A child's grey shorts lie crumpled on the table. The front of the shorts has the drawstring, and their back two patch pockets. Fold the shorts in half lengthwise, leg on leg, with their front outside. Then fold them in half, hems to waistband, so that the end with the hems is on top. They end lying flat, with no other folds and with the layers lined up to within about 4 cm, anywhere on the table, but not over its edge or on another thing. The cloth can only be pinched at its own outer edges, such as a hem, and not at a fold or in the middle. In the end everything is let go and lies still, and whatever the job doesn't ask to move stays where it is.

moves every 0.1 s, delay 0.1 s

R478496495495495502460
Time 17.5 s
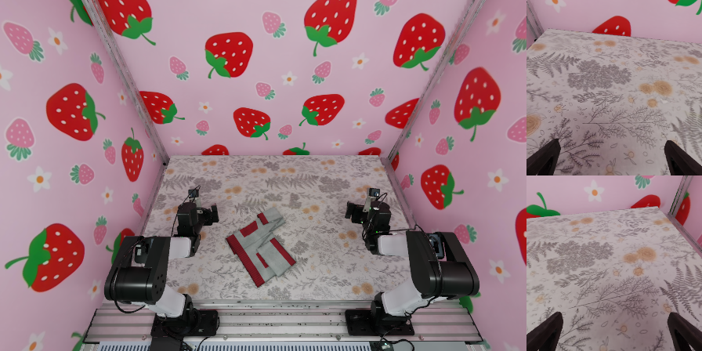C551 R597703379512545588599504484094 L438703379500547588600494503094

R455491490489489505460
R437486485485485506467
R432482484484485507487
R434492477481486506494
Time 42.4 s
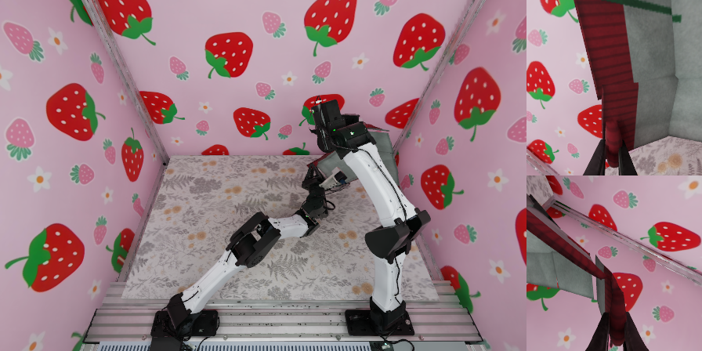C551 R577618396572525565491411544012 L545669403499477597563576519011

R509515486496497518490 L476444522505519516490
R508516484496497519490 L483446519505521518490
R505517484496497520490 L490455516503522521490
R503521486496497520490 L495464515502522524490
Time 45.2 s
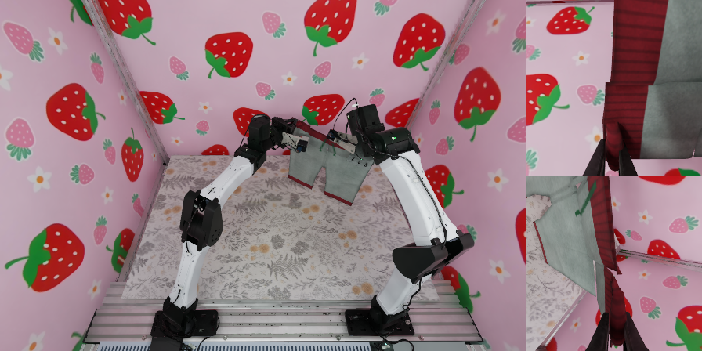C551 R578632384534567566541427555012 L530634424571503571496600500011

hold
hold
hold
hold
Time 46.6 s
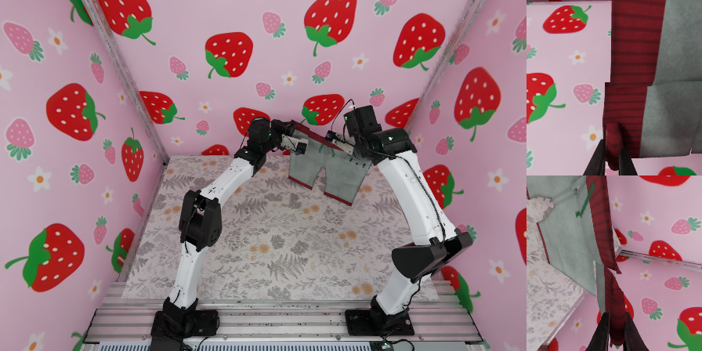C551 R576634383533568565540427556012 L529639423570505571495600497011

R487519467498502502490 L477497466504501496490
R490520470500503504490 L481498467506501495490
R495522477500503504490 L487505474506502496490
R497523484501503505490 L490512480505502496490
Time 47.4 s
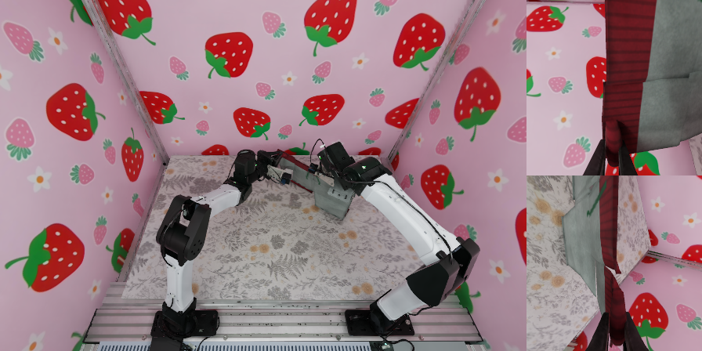C551 R566655368530576557541435564012 L517660409569509572494600493011

R471527446502505504490 L463503442507502496490
R474529446503507501490 L465510441505503497490
R476535445504507500490 L465520442502503499490
R477538446505508499490 L465528442500503501490
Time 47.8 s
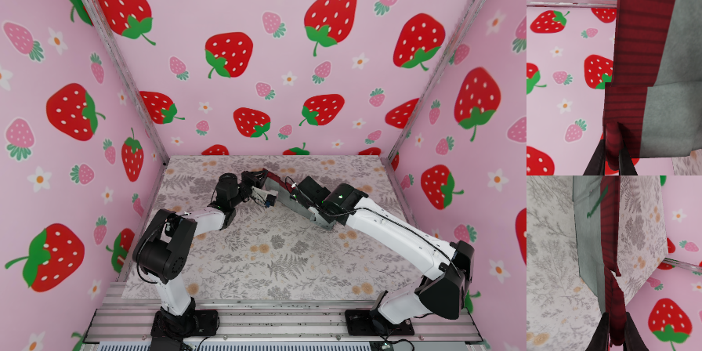C551 R549667349525578558541437566012 L501669390568508572495600494011

R478543448506508498490 L466535442496503504490
R476545451506508498490 L467539441493504507490
R476548454507508496490 L469542442489504510490
R477548456508508496490 L470547443486504512490
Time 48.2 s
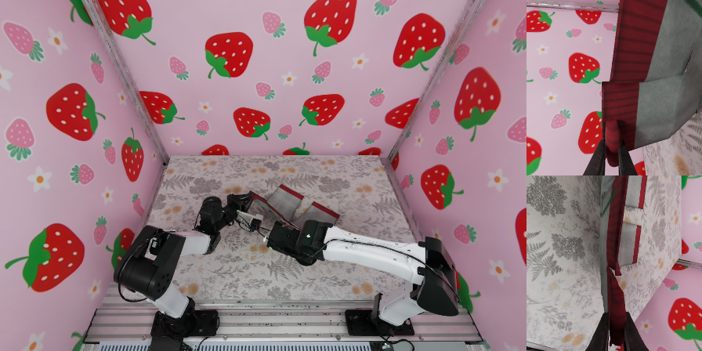C551 R538680334525576560541436565012 L490681375567516572491599487011

R480547461509507497490 L474556446481504515490
R483547465508507498490 L476566447477505517490
R487541472507506499490 L480565451476505516490
R488535477506505499490 L482561453476505515490
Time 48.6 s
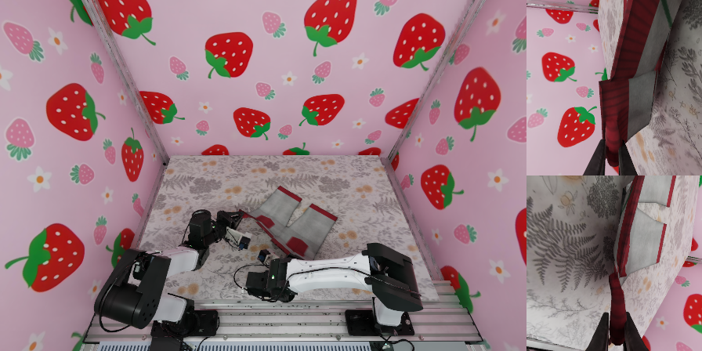C551 R526701318530572562540431560012 L479695361564535569478594473011

R495519486505504500490 L490544463482505510490
R500505494503503500490 L495529471488504506490
R502495499502502500490 L499519478492504503490
R504493500 L500514481494503502490
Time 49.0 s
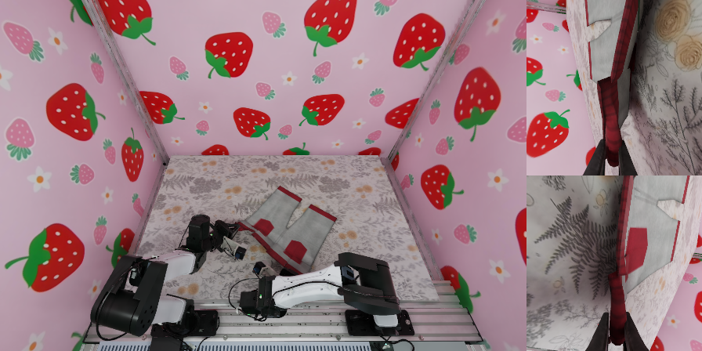C551 R523709313531570564542429557012 L476705355560550563469587461011

R505492500 L500511483495503501490
R505492500 L500510484495503501490
R505493500501500497490 L501509486496503500490
R505493500 L502506491497502500490
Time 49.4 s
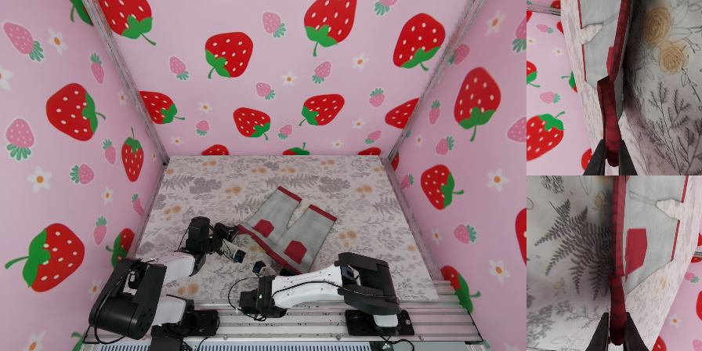C551 R523709313531570564543430556012 L475707353560552561467585459011

R504495500 L502503495
R503496500 L501500498
R501497500 L501499499
R500498500 L501499500
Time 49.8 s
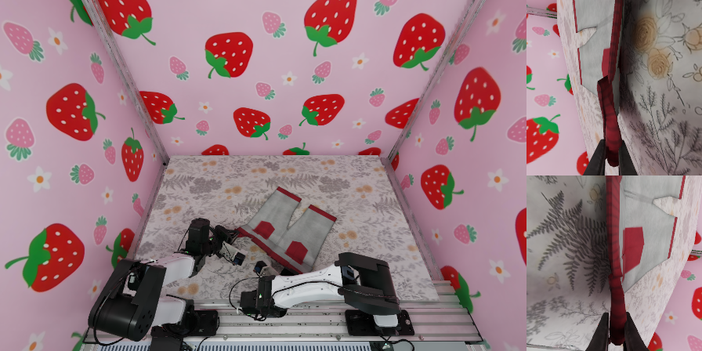C551 R524708313534569564541428556012 L475708350561554559466584457011

R499498500
R499498501
hold
hold
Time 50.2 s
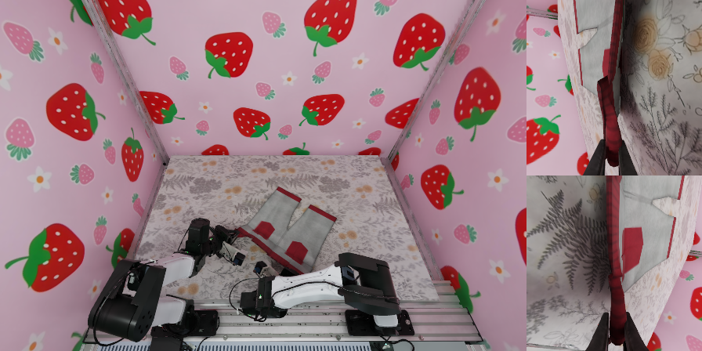C551 R524708313533569564541428556012 L475708350561554558467584458011

hold
hold
hold
hold
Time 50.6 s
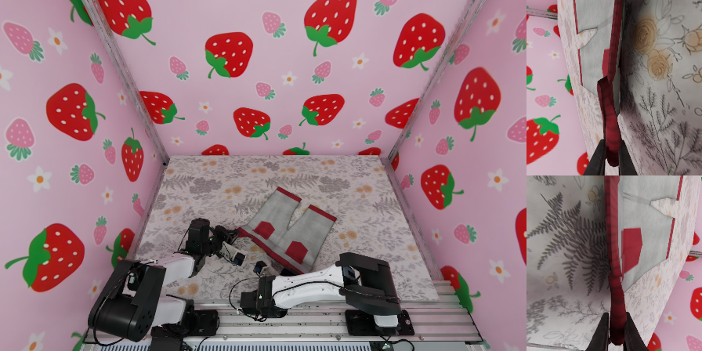C551 R524707313533569565541428556012 L475708350561554558467584457011

hold
R500501500500500500526 L500499501500500500528
R500501500500500500526 L500499501500500500528
R500501500500500500520 L500499500500500500521
L501499500
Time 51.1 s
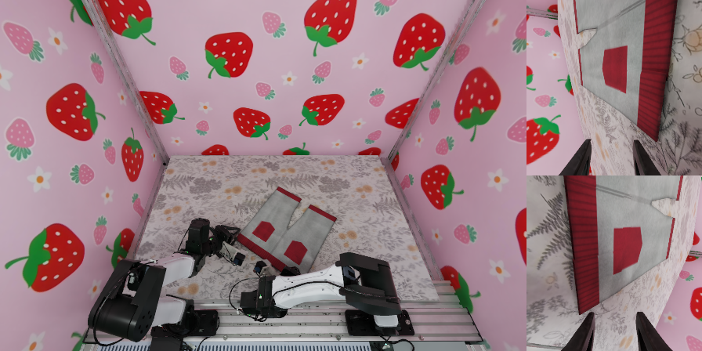C551 R524707313533569565541428556036 L475708350561554558467584458037

hold
hold
R499499498 L497497499
R498497496 L495496497
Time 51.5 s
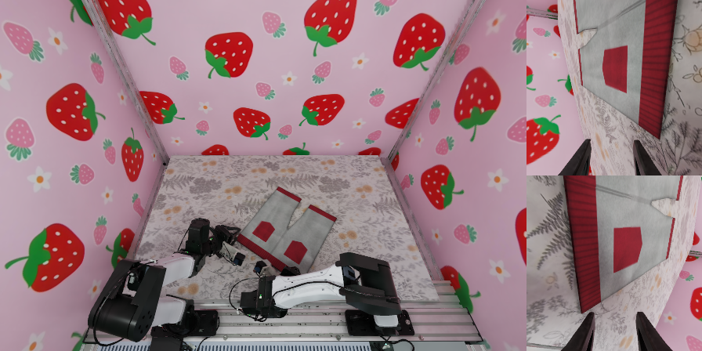C551 R524707313533569565541428556036 L475708350561554558467584458038

R494486488 L489486490
R491476481 L483479483
R494471495497509505500 L488479487488495498500
R503474511493518509500 L498486493476491495500
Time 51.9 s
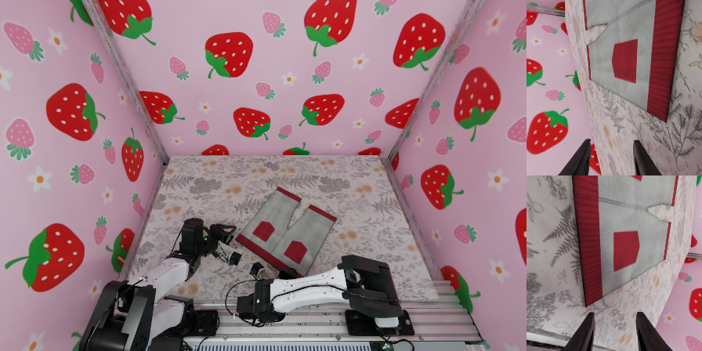C551 R520703310530569566543429556036 L471701349560550562468586461038

R510484531488528514500 L504499502464484493500
R511493542485534519500 L504508504457477492500
R505501546484535523500 L502517503453472493500
R497507546484534526500 L500515505454468495500
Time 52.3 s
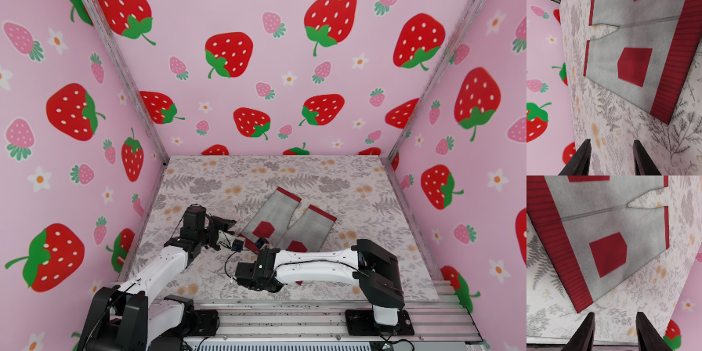C551 R522696320534577554563438547036 L473696351558560555478577440038

R489511549486533529500 L499515506456465497500
R483513553487533532500 L499515505457463499500
R480518558488532532500 L498517503459461502500
R477523562488532533500 L498517503460460505500
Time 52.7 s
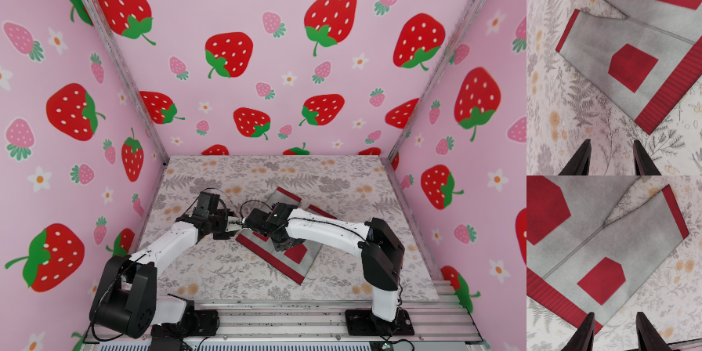C551 R524695341526591531592467519036 L476699356546579540506542409038

R475526566489530533500 L498518502462458508500
R473525569491529534500 L497518502464457511500
R472524573494528535500 L496520500467456514500
R472524574495527535500 L494521499469455517500
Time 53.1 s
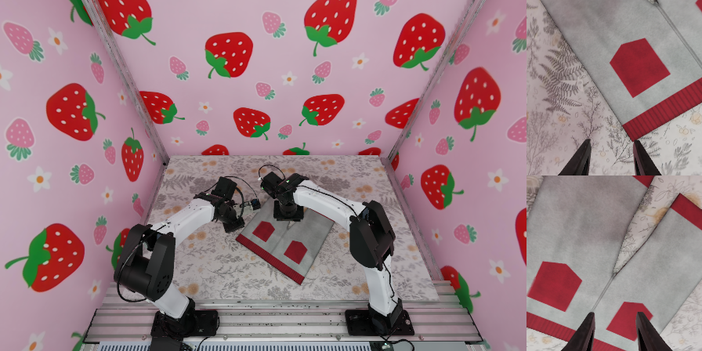C551 R523700361509598520599492490036 L478703360532591525534514407038

R473524576497525534500 L494522498471455520500
R473524578498523534500 L493522497473455523500
R474524579500522533500 L491515494481467519500
R475524580501521533500 L487509488487479514500
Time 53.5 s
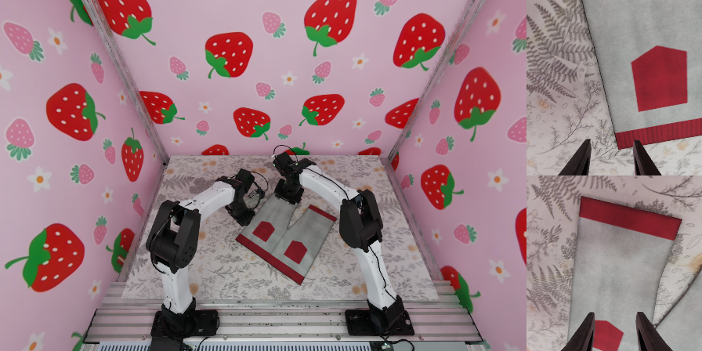C551 R520706388484597520588523459036 L481710365510599507571498429038

R479518555501514525500 L486502485492488510500
R482513530500507517500 L489500490496493508500
R485507510499502510500 L492499494497496506500
R483503506500499508500 L494499496498498505500
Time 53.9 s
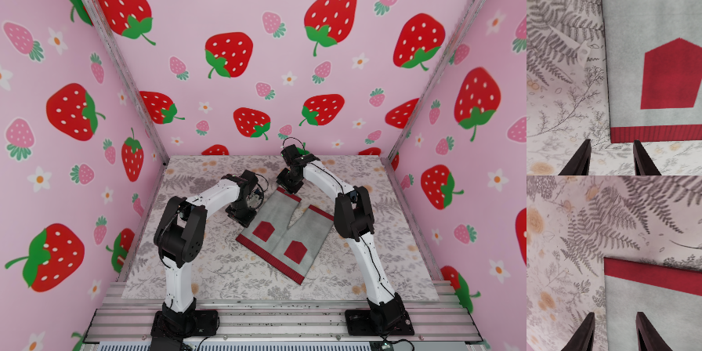C551 R519710404470592525574539445036 L479711362503600501580498440038

R485505505500498507500 L496499497498499504500
R486509504500498506500 L497501498
R489511502499498504500 L498502498
R493509502 L499503499
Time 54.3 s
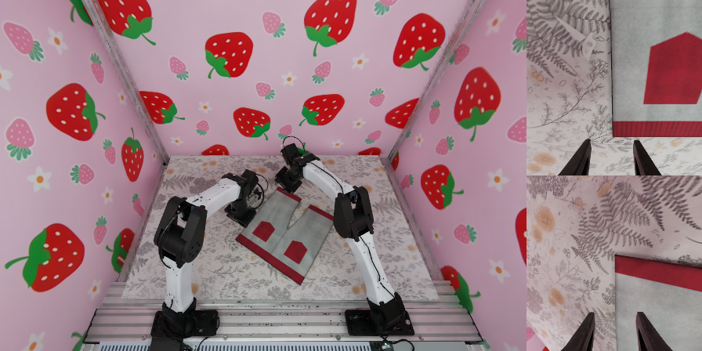C551 R516710406466590526572543445036 L478710362500600500581500441038

R496503501 L500503500
R498497502
R500495502
R500496501
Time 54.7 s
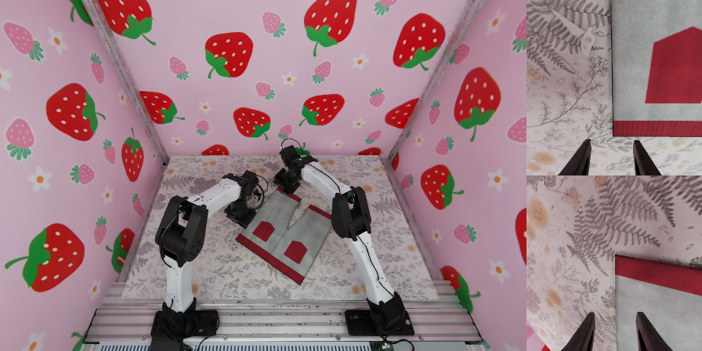C551 R515712406464590524572543445036 L477711361499600498581500441038

R501498500
R502499500
R501499499
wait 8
R500501500500500500493 L501503500501500500493
R499503501500500500493 L501506500501501500493
R498504501 L501507499500501500495
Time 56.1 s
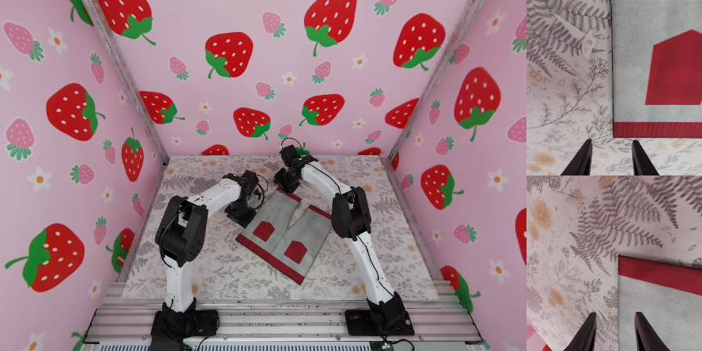C551 R515712406464590525572544446032 L478711362499600500581500441033

R497506502 L500510496
R496508502 L499513494
R496509503 L499514493
R496511504 L499515493
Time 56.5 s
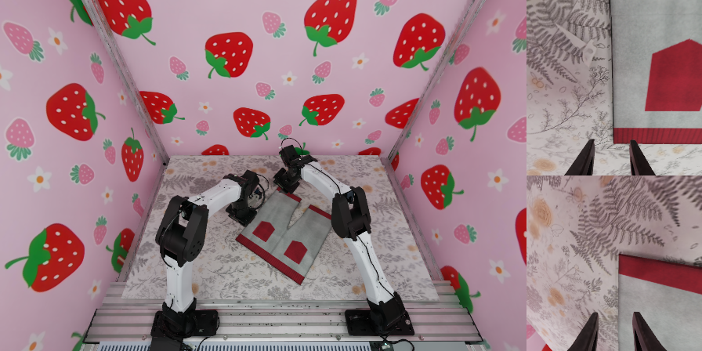C551 R514712406464590525572544446030 L478712363500600501581501441031

R496513505500499500500 L499515493
R496514505 L499514493
R495515506 L498515492
R495515505 L498515493
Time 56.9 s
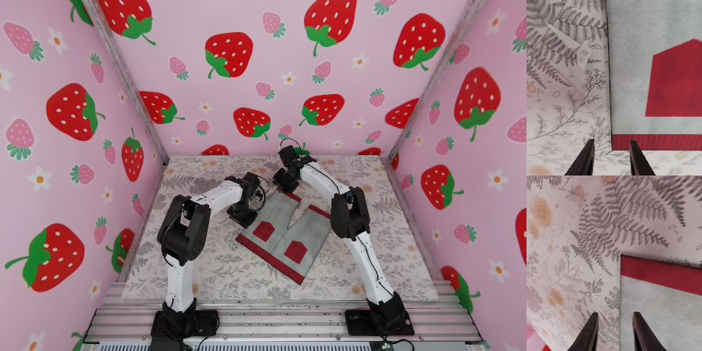C551 R513713406464590525572544446030 L479715363500600501580501440031

R495514505 L498514493
R495515504 L498514493
R495515506 L498515493
R495516506 L498515492
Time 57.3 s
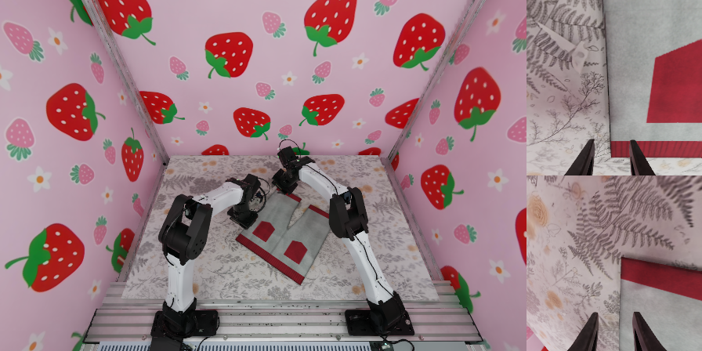C551 R512715407464590524572544446030 L479717363500600501580501440031

R495517506 L498516493
R496515504 L497513493
R497512504 L497510493
R497509504 L497507493
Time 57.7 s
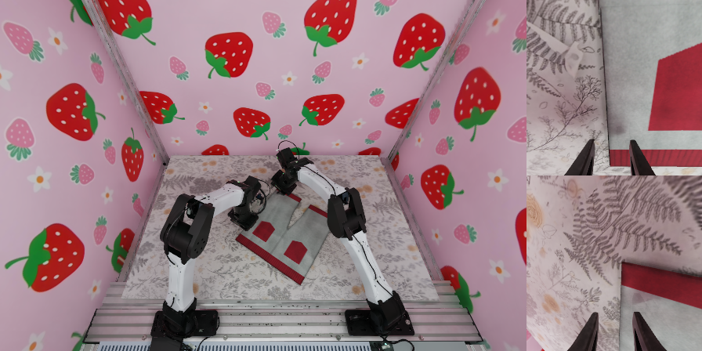C551 R512717407464590524572544446030 L479720363500600501580501440031

R498508504 L497507492
R498509504 L496507492
R498510503 L497505493
R499509502 L498503496
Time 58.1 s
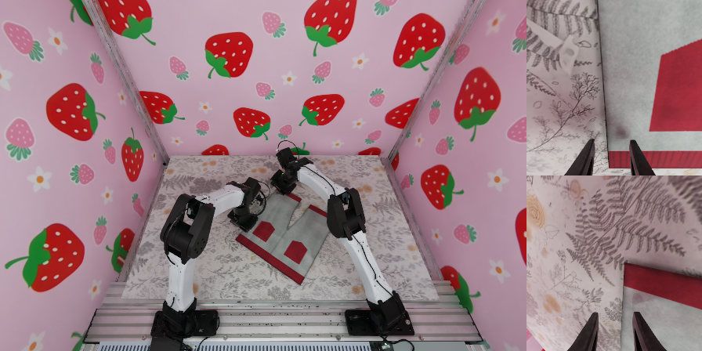C551 R511717408463590525572544447030 L479721362500600500580500440031

R500506501 L499501498
hold
hold
hold
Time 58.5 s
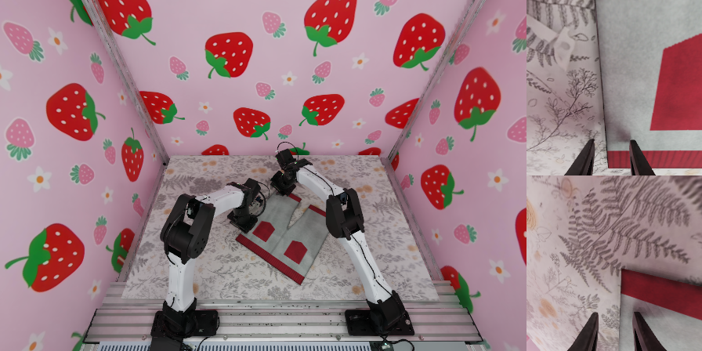C551 R511719408464590524572544446030 L479721361499600499580500440031

hold
R500502500500500499470 L500500500500500500470
R500504500500500499470 L500500500500500500470
R500504500500500499489 L500500500500500500489
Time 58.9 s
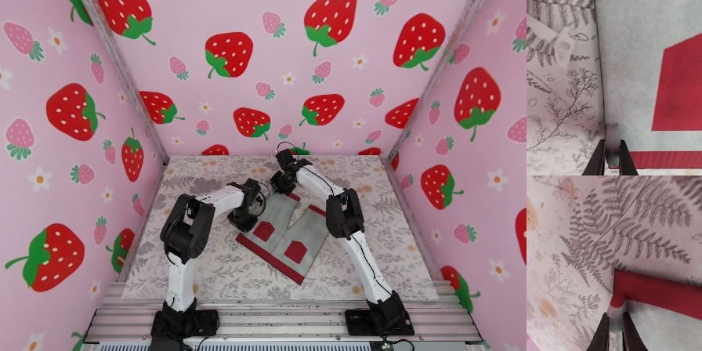C551 R511719408463590524572544447011 L479721361499600499580500440012

R500504500500500499491 L500500500500500500490
R501503500500500500491 L500500500500500500490
R501502500500500500491 L500500500500500500490
R501502500
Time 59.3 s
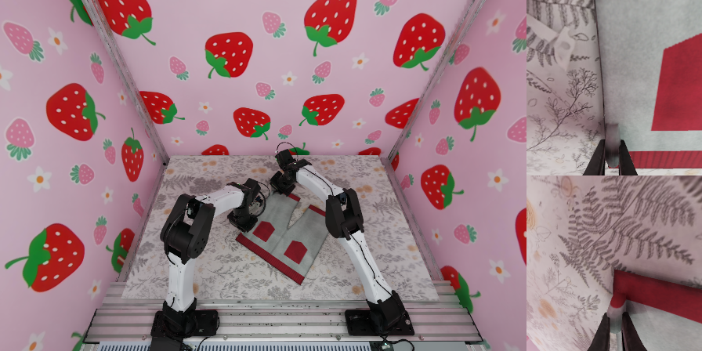C551 R511720408463590524572544447010 L479721361499600499580500440011

R502503499
R502502499
R502503499
R502503499
R502503499
R502502499
R501501499
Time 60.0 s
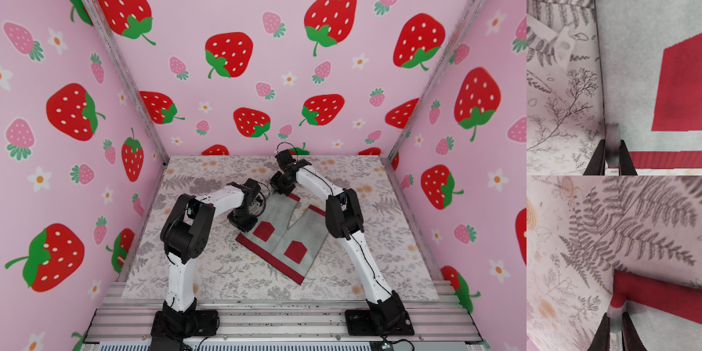C551 R511720408463590524572544447010 L479721361499600499580500440011

R501501500
hold
R504492498 L500489500501499501490
R506483497501500500491 L501478500502499502490
R508471495502500501491 L503465498503499503490
R509456494503499503491 L505452500505499504490
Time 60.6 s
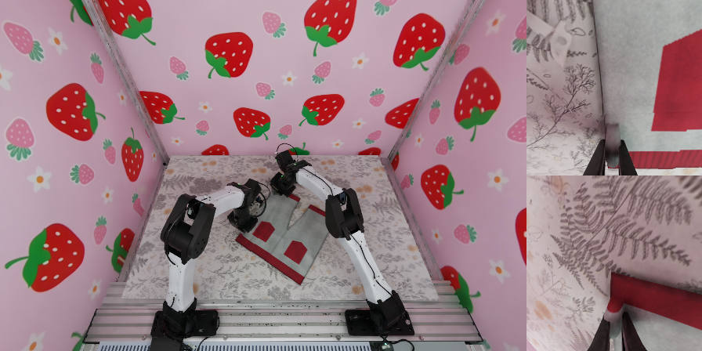C551 R511721408464590523573543446010 L479721360498600498580500440011

R513439492505499505491 L510438498507499505490
R517423492507499506491 L512429494508499506490
R525414488509499507491 L518428485508498508490
R529413485509498508491 L521430478507498509490
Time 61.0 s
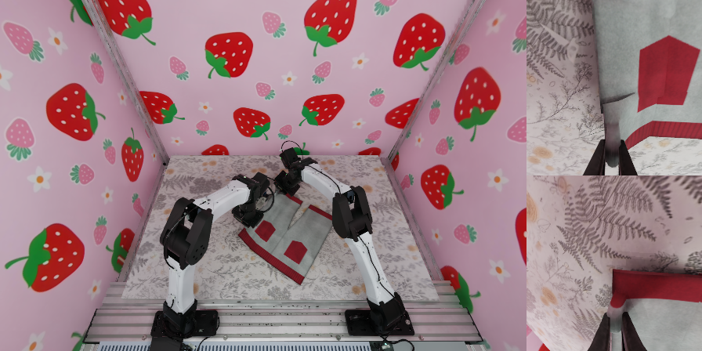C551 R515715404464590522572543445010 L483709360494600502580506440011

R536424477509497508491 L526438470506497509490
R540435473508497508491 L529445466505496508490
R545449468508497508491 L531457463506495508490
R546456468509496508491 L534468462508495507490
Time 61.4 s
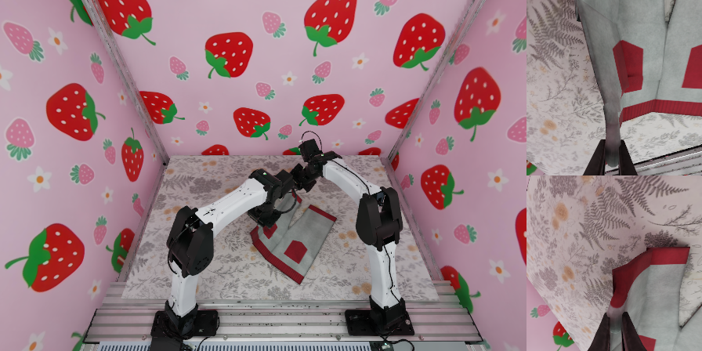C551 R529694395458587527568549446009 L498689351489599511577515439011

R546466468511496509491 L536485462511495508490
R546473469512495509491 L538495464514496508490
R543484470512495509491 L537505468516496508490
R540492473512494508491 L537511473517496507490
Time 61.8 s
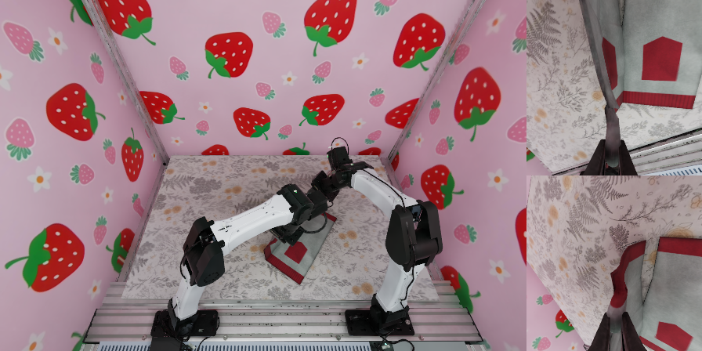C551 R547690382454584529564554446009 L514685335484597520575525439011

R534502477512494507491 L532518481508493504490
R529509480512493506491 L529522486499491501490
R523513485512493505491 L524525490492490498490
R519514489512494504491 L520528490487491498490
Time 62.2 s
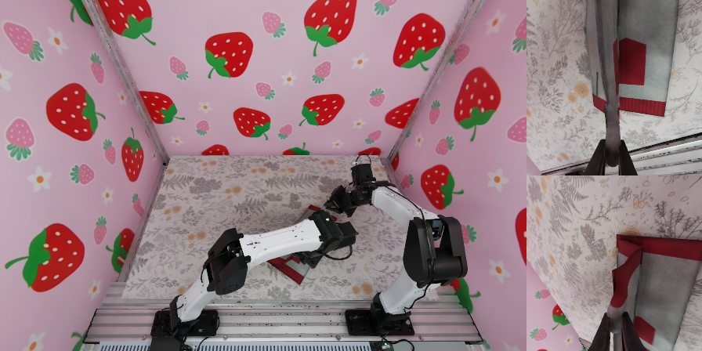C551 R560696373450581531561558446009 L526693326479594526574532441011

R513513495512494503491 L516529488491493500490
R510513498512494503491 L515530489496495502490
R507511502512495502491 L512529492501497504490
R506514502510495502491 L513528493504498504490
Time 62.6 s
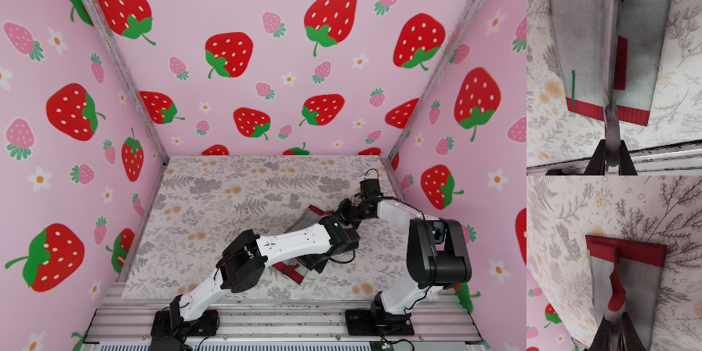C551 R567708366447579532561561449009 L531705323475596515578529444011

R503508504508496501491 L510516497504499502490
R500501506507496501491 L506506502504499501490
R499493507507497501491 L502496507504498499490
R498491506506497501491 L502493508504499499490
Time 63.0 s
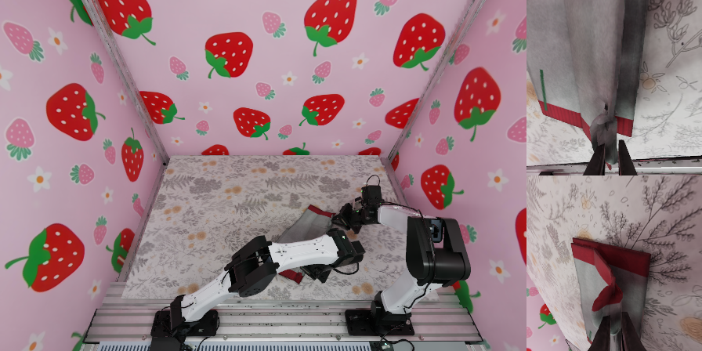C551 R568713366447578534561563452009 L533712319472595515576532444011

R498492504505497502491 L501494508503499500490
R498493503504497502491 L500494508503499500490
R499493503503498501491 L499495506
R499495502 L496499503
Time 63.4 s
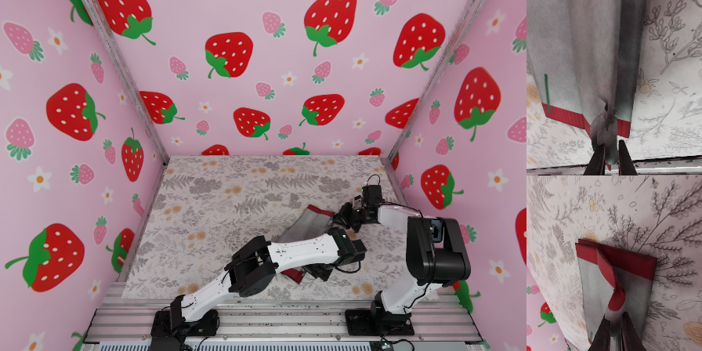C551 R568712367446577535561564454009 L535711320474595517577531445011

R499496502 L496499502
R500496502 L497500501
R500496502 L498500501
R500496502
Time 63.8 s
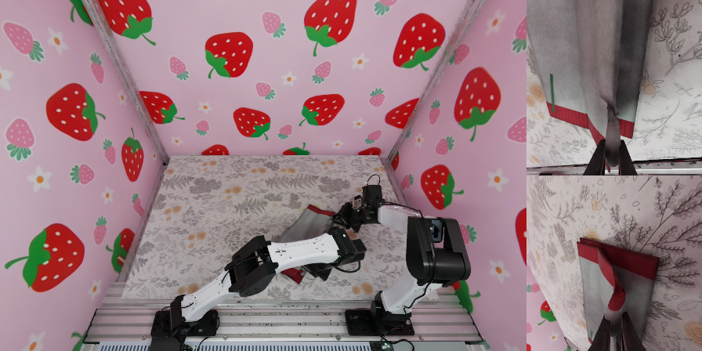C551 R568712367445576535562565455009 L534711321473595518577533446011

R500496502
R500496502
R500496502
R500497502
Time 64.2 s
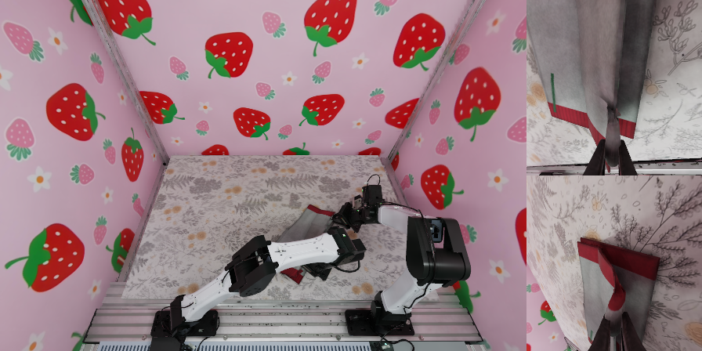C551 R568711367445576535562565455009 L534711321472594518577533446011

R500498501
hold
hold
hold
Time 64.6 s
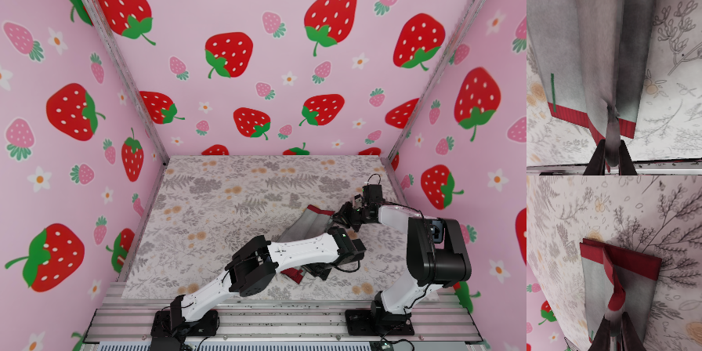C551 R568711367445576536562565456009 L534711321472594518577533446011

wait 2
R500500500500500500529 L500501500500500500528
R500500500500500500529 L500500500500500500528
R500500500500500500521 L500501500500500500521
hold
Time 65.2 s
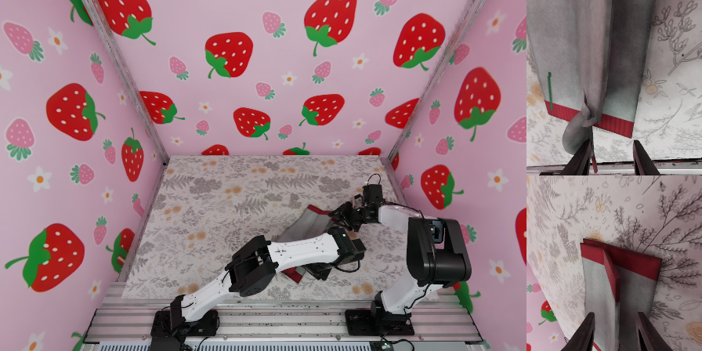C551 R568711367445576536562565456037 L534711321472594518577533446037

hold
hold
R502498499 L501497499500500498500
R503497498 L502494499501500497500
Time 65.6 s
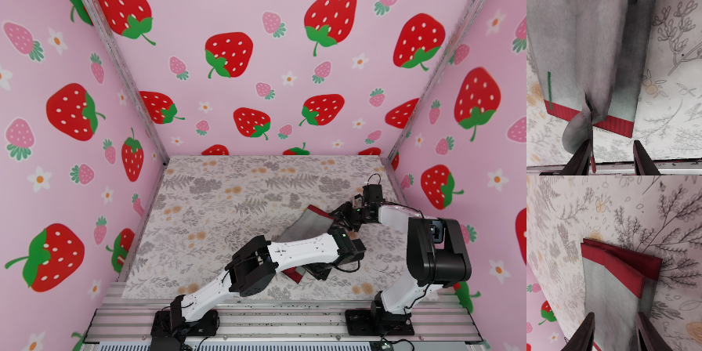C551 R568711367445576536562565456037 L534711321472594518577533446038

R509488494 L506480497503500493500
R516480489 L509465495504500489500
R511478495502491493505 L492453507503498488500
R502481500503481486505 L475444519501496487500
